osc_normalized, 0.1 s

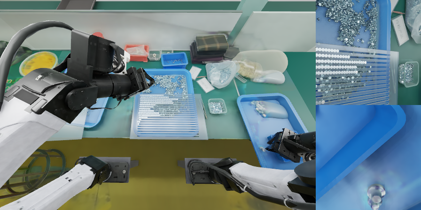R 102 -460 45, 0 -2 -100, -82 57 -1, 21. L 278 52 225, 48 -55 -68, 3 -77 64, 62. Camera 52 2 559, 41 1 -91, 1 -100 0

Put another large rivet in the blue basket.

[0.002, 0.003, -0.016, 0.000, 0.000, 0.000, 0.52, 0.000, 0.000, 0.000, 0.000, 0.000, 0.000, -0.35]
